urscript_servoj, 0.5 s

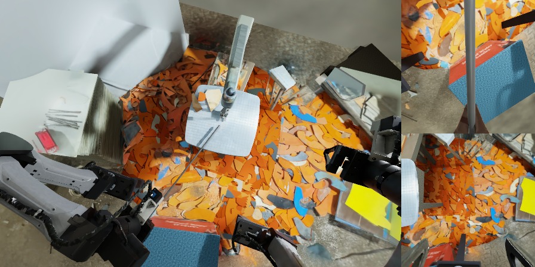R joints -12 78 99 -84 -6 -12, 279 -350 200, 46 1 -89, 2 -100 0, 93. L joints -108 69 52 -61 -7 -90, -52 86 12, 4 -24 -97, -30 -93 22, 4. Camera 109 -34 655, 25 8 -97, 32 -95 0
servoj([-0.2166, 1.3609, 1.7309, -1.4735, -0.1132, -0.2083]) # right
rq_move(0) # right
servoj([-1.8840, 1.2014, 0.9082, -1.0615, -0.1136, -1.5761]) # left
rq_move(245) # left

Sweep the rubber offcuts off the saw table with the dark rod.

servoj([-1.8656, 1.1518, 0.8676, -1.1057, -0.1065, -1.5395]) # left
rq_move(255) # left
